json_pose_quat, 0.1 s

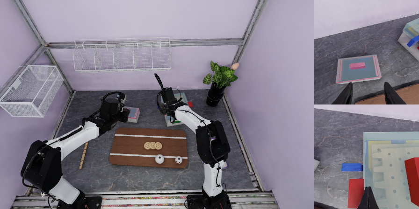R 492 -123 114, 66 11 -74, 17 -99 1, 0. L 438 114 164, 78 -25 -57, -32 -95 -3, 46. Camera -118 -63 881, 64 -1 -77, -2 -100 -1
{"right": {"position": [0.492, -0.123, 0.114], "rotation": [0.027, -0.931, -0.079, -0.356], "gripper": 0.000}, "left": {"position": [0.438, 0.114, 0.164], "rotation": [0.063, 0.874, -0.150, 0.458], "gripper": 0.046}}

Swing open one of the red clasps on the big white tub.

{"right": {"position": [0.483, -0.109, 0.111], "rotation": [0.032, -0.935, -0.086, -0.343]}}
